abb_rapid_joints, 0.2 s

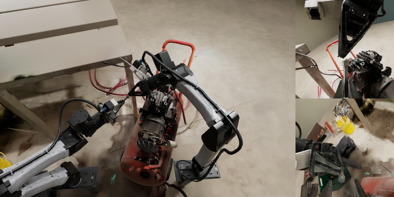R joints 29 95 100 -57 -54 -1, 275 -2 786, -7 89 -45, 74 -25 -62, 30. L joints -44 55 33 21 6 20, 248 47 753, 65 -76 -1, -72 -61 -34, 6. Camera -150 -43 1363, 56 -4 -83, -6 -100 0
T_ROB_R: MoveAbsJ [29.0,95.3,100.4,-56.5,-54.1,-0.9], vmax, fine, tool0;
T_ROB_R: g_MoveTo 30.1;
T_ROB_L: MoveAbsJ [-44.3,55.3,33.5,20.8,5.7,19.7], vmax, fine, tool0;
T_ROB_L: g_MoveTo 6.1;

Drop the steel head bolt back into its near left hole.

T_ROB_R: MoveAbsJ [30.9,94.4,96.8,-53.4,-52.2,1.9], vmax, fine, tool0;
T_ROB_R: g_MoveTo 29.0;
T_ROB_L: g_MoveTo 0.0;
